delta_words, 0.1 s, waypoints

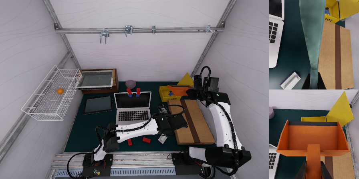R 373 577 486, -7 68 73, 100 5 6, 21. L 217 673 340, 29 70 65, 90 -44 7, 11. Camera 890, 0 75 66, 100 0 0

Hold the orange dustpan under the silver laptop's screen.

R right 16 up 33 near 18 tipaway 8 cw 3 tipright 2 close 21 L right 63 down 4 near 7 tipnear 7 cw 3 tipright 14 close 11
